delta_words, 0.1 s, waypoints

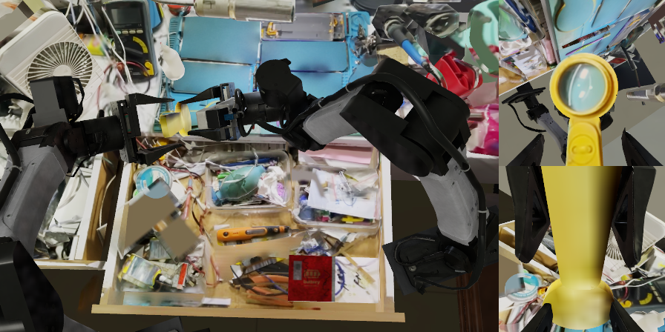R -181 755 336, -99 9 -6, -10 -51 86, 50. L -202 711 307, 85 41 33, -10 -48 87, 72. Camera 863, -9 95 30, 100 9 0

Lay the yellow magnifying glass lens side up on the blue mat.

R right 0 tipaway 0 close 43 L down 1 away 1 tipnear 1 close 42
